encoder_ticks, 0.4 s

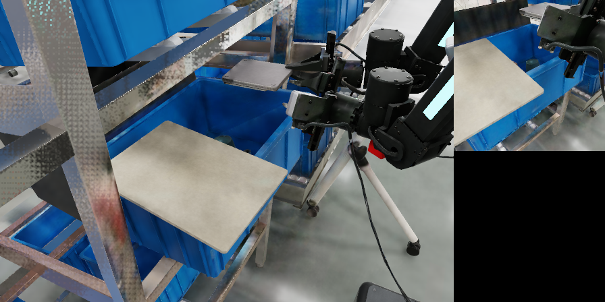R joints 28 112 37 70 16 93, 442 -59 259, 97 21 -7, 7 1 100, 12. L joints -35 107 32 69 -21 -69, 403 38 261, 97 -25 -7, 3 40 -92, 40. Camera 210 635 610, 38 -68 -62, -87 -49 0
2371,3324,2474,2840,2231,3101,12,1650,3265,2414,2837,1813,1265,40

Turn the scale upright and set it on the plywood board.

2376,3351,2509,2836,2228,3095,0,1654,3266,2416,2838,1823,1113,40
